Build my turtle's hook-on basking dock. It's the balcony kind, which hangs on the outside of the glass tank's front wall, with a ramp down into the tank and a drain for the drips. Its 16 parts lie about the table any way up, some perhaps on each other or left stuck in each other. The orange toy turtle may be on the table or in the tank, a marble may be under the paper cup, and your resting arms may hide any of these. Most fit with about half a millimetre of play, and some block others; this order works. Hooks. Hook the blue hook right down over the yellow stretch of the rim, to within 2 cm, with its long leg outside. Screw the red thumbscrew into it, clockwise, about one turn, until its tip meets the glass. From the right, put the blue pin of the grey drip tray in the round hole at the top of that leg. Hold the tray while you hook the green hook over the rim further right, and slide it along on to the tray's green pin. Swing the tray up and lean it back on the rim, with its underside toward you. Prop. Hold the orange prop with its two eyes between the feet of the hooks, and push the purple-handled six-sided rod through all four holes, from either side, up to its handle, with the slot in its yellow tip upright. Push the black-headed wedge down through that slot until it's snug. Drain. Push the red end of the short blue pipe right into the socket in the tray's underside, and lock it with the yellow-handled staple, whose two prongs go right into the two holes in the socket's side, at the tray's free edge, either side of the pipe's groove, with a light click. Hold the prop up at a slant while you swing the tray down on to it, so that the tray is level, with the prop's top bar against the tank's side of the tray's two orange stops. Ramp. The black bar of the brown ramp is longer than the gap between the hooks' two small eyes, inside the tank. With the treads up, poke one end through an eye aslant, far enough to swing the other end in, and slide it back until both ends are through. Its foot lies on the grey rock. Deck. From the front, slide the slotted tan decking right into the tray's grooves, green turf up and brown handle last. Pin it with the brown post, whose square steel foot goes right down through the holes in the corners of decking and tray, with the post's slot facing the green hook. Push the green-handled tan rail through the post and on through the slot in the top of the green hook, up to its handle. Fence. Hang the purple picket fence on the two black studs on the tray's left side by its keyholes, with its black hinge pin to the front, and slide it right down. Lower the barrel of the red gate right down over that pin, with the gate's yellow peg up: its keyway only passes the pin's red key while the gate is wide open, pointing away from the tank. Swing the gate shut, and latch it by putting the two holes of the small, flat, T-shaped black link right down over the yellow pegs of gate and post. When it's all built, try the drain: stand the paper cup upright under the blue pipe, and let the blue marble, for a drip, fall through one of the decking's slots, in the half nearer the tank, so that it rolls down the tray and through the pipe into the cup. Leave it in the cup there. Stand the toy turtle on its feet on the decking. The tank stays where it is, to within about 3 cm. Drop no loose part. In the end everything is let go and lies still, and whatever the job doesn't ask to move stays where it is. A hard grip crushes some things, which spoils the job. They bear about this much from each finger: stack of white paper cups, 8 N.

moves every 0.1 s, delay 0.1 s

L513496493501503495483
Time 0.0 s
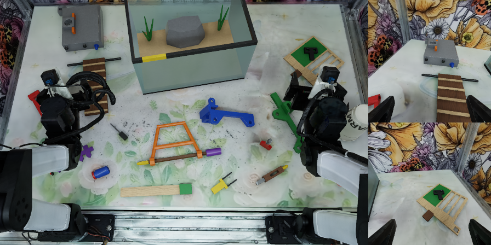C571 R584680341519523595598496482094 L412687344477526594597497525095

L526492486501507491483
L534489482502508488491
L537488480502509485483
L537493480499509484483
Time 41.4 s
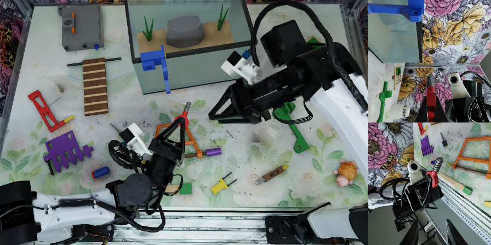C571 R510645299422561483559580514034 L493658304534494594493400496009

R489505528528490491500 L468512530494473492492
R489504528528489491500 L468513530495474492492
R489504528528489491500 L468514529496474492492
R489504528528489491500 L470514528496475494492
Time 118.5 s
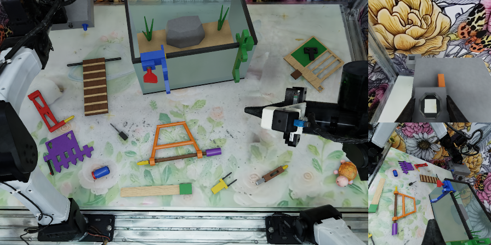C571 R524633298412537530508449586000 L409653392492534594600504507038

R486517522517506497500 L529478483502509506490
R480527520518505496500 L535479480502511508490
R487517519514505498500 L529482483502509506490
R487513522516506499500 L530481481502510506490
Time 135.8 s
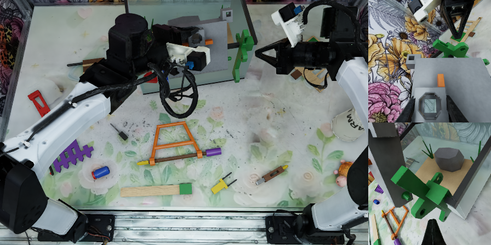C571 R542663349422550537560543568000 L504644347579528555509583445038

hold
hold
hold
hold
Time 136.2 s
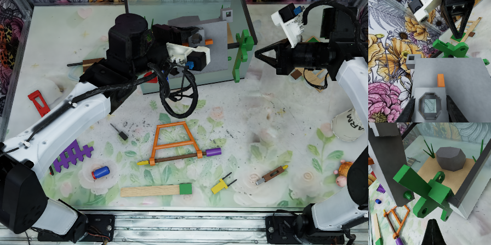C571 R542663348421550536559544568000 L504644347579528555509583445038

R495503504
R490508507
R486511510
R484513511
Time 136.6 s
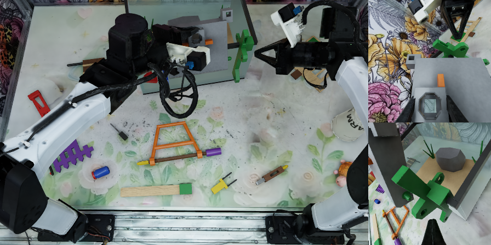C571 R540664350421549536559543569000 L504644347579528555509583445038

R484511508
R486509506500503499500
R488508503500503498500
R488509501499503498500
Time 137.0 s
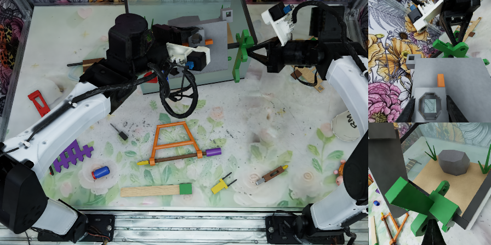C571 R536665351420548536557542570000 L504644347579528555509583445038

R488508499499503498500
R487507499499503499500
R487506498499503499500
R487504498499503499500
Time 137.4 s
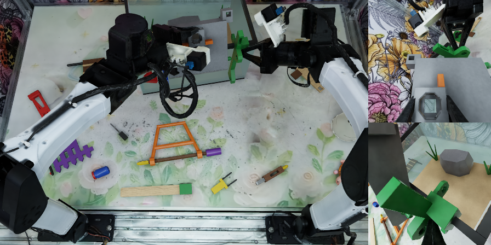C571 R532666351420549535557543570000 L504644347579528555509583445038

R488503498500503499500
R489502498500503499500
R491502498500504498500
R492500498501504498500
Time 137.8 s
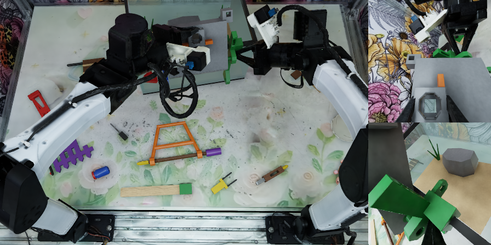C571 R528667351420549535557544569000 L504644347579528555509583445038

R491500498501503499500
R492499498501503499500
R495497498502503499500
R497497499502503499500
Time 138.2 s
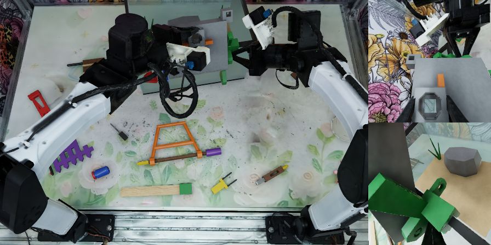C571 R526668351420550535558544569000 L504644347579528555509583445038

R499497499502503499500
R499496499502503499500
R499496499502503499500
R499496499502503499500
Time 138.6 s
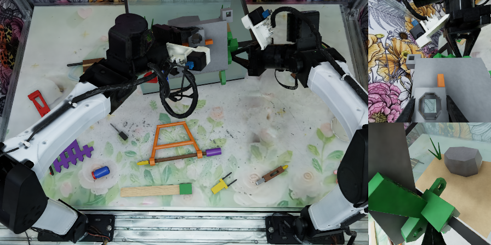C571 R526668350421550535558544568000 L504644347579528555509583445038

R499496499502502499500
R500497500
hold
hold
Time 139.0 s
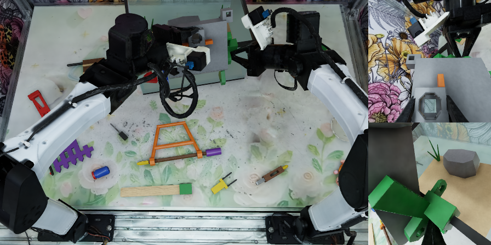C571 R526667350422550538560542568000 L504644347579528555509583445038

hold
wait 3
L500501503496500500490
L499502506492500499490
L500502505492500499490
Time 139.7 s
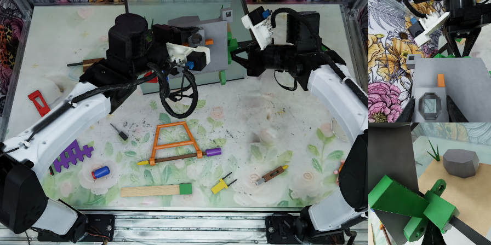C571 R526667350422550538560542568000 L504644348579529554509582444038

L500503507490500498490
L499504508488500498490
L500504507490500499490
L500503504493500500490
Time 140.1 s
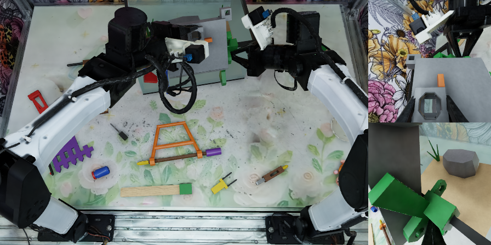C571 R526667350422550538560542568000 L503644350579532552511576436038

L500502502496500500490
L501502502496500500490
L501502502496500500490
L501502502497500500490
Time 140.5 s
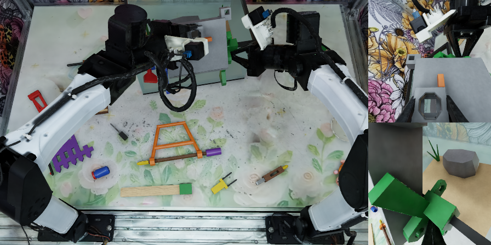C571 R526667350422550538560542568000 L503644350579532551511575435038

L501502501
hold
hold
hold
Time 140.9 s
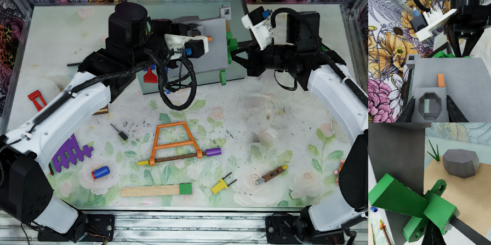C571 R526667350422550538560542568000 L503645350579533551511574434038

hold
hold
L499501500500500501524
L499501500500500501524
L499501500500500501522
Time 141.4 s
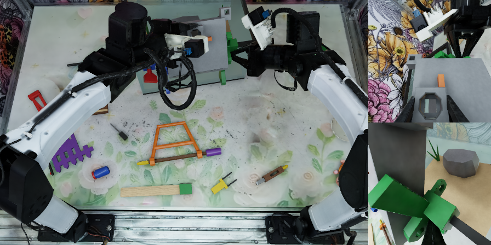C571 R526667350422550538560542568000 L504642350580531550512575434060

L498509500
L497514499498499504500
L497513499498499504500
L491511495498499504500
L485508492498499503500
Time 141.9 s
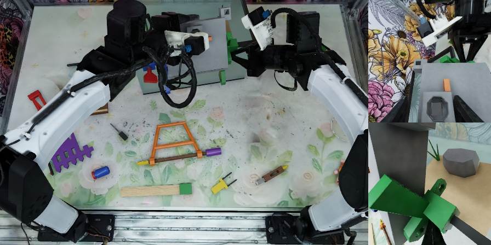C571 R526667350422550538560542568000 L504642350581531550512575435061

L486506492498499503500
L484497491
L485492491
L485494489
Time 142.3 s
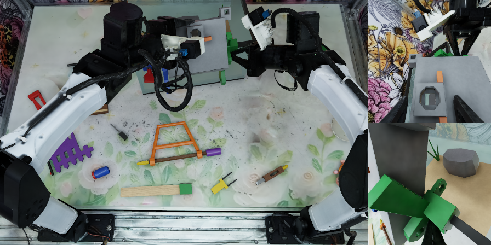C571 R526667350422550538560542568000 L501643348579533551511574434061

L487496490
L488499491
L489500491
L489500491
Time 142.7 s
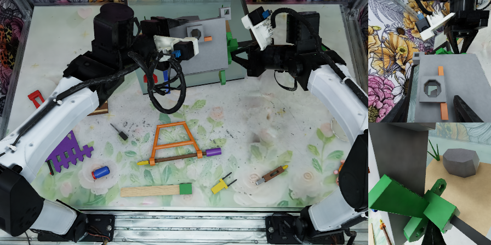C571 R526667350422550538560542568000 L497641347579533551511574434061

L489499491
L492499492
L494500494
L496502495
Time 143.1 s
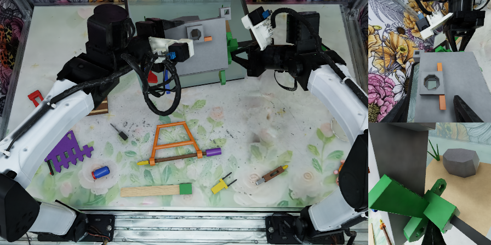C571 R526667350422550538560542568000 L496640345579533551511575434061

L496502496
L496502496
L496502496
L497501497
L498500498
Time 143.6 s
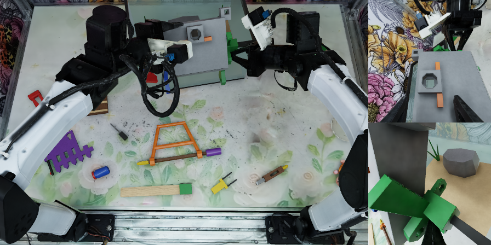C571 R526667350422550538560542568000 L495641345579534551511574434061

hold
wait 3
R507496497
R513492495
R516490493
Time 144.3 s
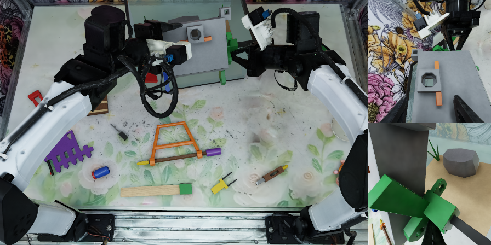C571 R526667350422550537559543568000 L495641344579534550510574434061

R513490493
R511489493
R509489493
R510490494
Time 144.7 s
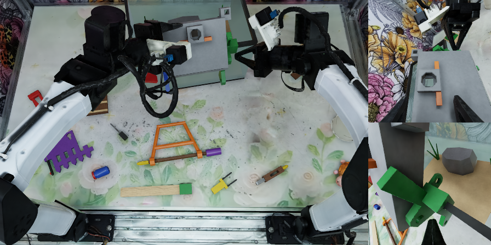C571 R530666348421550537559544568000 L495641344579534550510574434061

R511490495
R511490495
R510489495
R509488496
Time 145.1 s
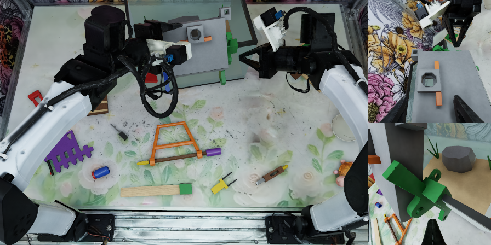C571 R532665347421550536559544567000 L495641344579534550510574434061

R506489497
R504490498
R503490499
R503489500503500499500
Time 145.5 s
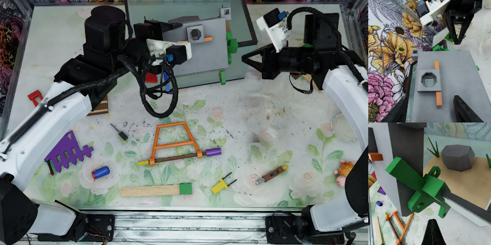C571 R533665346421550536559545567000 L495641344579534550510574434061

R503489500503500499500
R503489500503500499500
R502490501503500499500
R501494501
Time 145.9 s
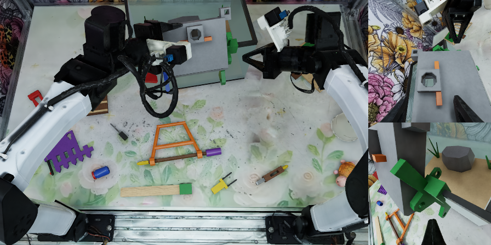C571 R534662346421550537559543568000 L495641344579534550510574434061

hold
R501502500
R501503500
R501502501
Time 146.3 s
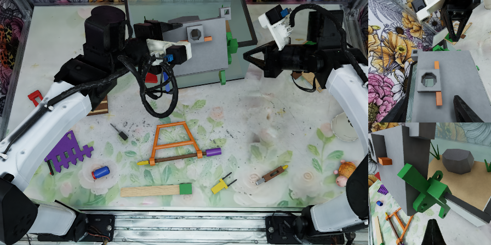C571 R534662346421550537559542569000 L495641344579534550510574434061

R500502501
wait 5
R498503486500500500540
R495505471501499500540
R494506463501498500540
R485506464502495499529
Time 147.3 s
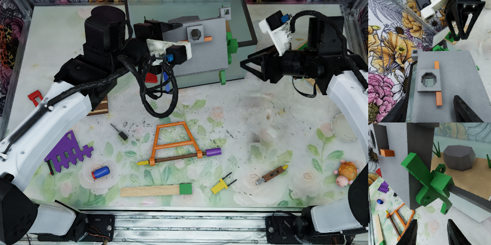C571 R534663339422550536559542569047 L495641344579534550510574434061

R476508469504492499521
R475513473503491499508
R472518475504490498500
R470518479506489498500
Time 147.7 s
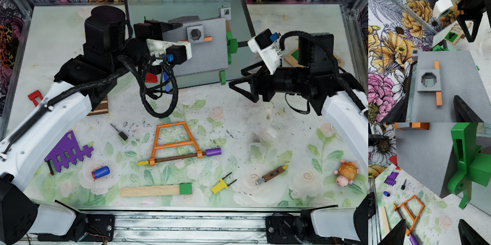C571 R526666330419550530553541574068 L495641344579534550510574434061

R467517480507488498500
R465517480508487499500
R465517481509487499500
R465520481508487499500
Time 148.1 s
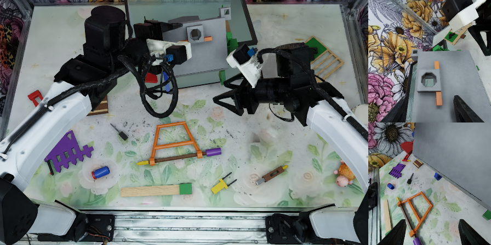C571 R515670323416550522542535584068 L495641344579534550510574434061

R464522482507486499500
R464525483507486499500
R464527482506487498500
R464527480506487499500
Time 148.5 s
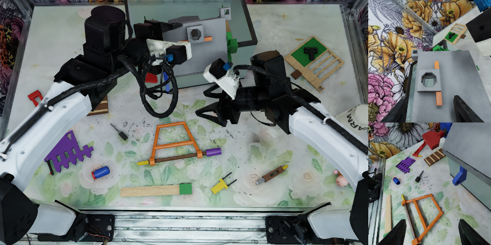C571 R503674317414549512529529591068 L495641344579534550510574434061

R464526480507487499500
R465526481507487499500
R465527481507487499500
R464526481507486500500
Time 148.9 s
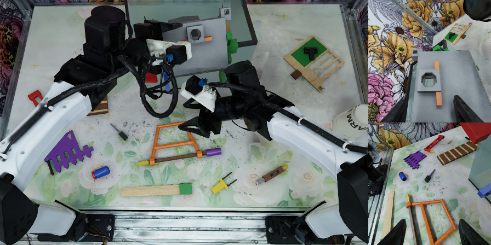C571 R491680311413550502515523596068 L495641344579534550510574434061

R464524482507486500500
R463522482507486501500
R461517483508486502500
R461516484509487503500
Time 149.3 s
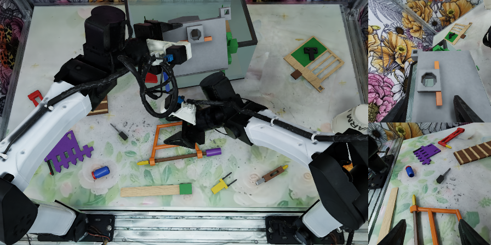C571 R480688304414550491500519598068 L495641344579534550510574434061

R461517483508486503500
R461519482508486502500
R462519482508486502500
R462520480508486503500
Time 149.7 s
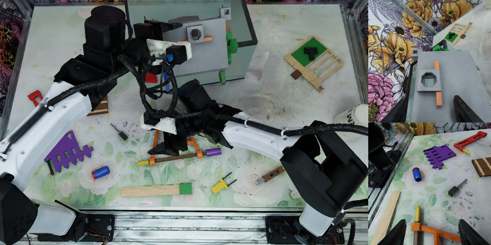C571 R467692298415550481485511598068 L495641344579534550510574434061

R463521480507486503500
R466521481506487502500
R475516486504490502500
R480514487504491502500
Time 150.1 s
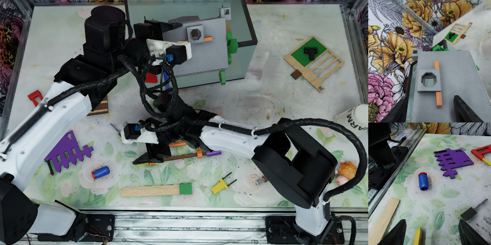C571 R456697293417550474473505596068 L495641344579534550510574434061

R483513488503492501500
R482515487502492501500
R484515486501492501500
R488516487500493500500
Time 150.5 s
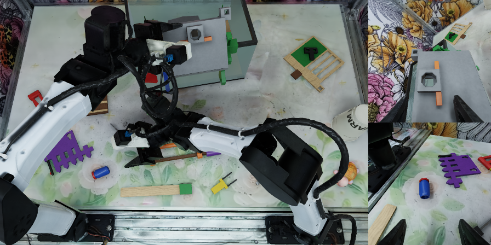C571 R451698291418549471467500594068 L495641344579534550510574434061

R491514488500494499500
R492513489499494500500
R493513488499494499500
R493515487498494499500
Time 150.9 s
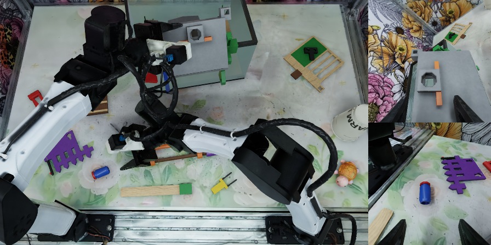C571 R448699290418549470463497593068 L495641344579534550510574434061

R494515487498494498500
R496514488498495498500
R499512490497496498500
R501512491497497498500
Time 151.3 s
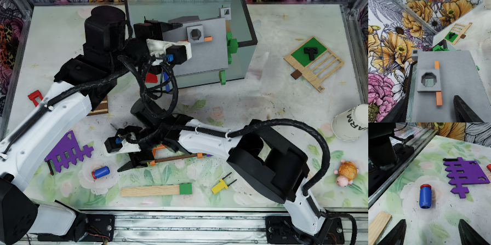C571 R446700289419549468461496592068 L495641344579534550510574434061

R501512491497497498500
R501512491497497498500
R501512492497497498500
R501510492497498498500
R501506494498498499500
